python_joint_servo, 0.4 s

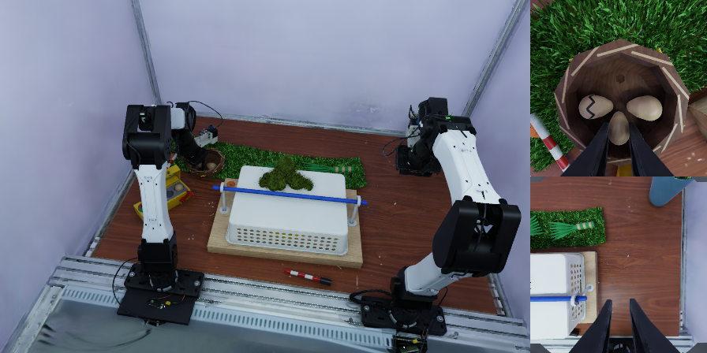R joints 2 74 76 -66 0 2, 292 -294 225, 43 0 -90, 0 -100 0, 26. L joints 7 115 80 -42 9 37, 417 328 37, 24 -15 -96, -51 -86 0, 27. Camera -440 -13 882, 70 9 -71, 15 -99 1
right.servo_j([0.036, 1.294, 1.327, -1.154, 0.002, 0.035])
right.gripper.move(0.026)
left.servo_j([0.124, 2.013, 1.393, -0.734, 0.165, 0.646])
left.gripper.move(0.027)

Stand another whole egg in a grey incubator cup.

left.servo_j([0.124, 1.990, 1.445, -0.809, 0.164, 0.645])
left.gripper.move(0.021)
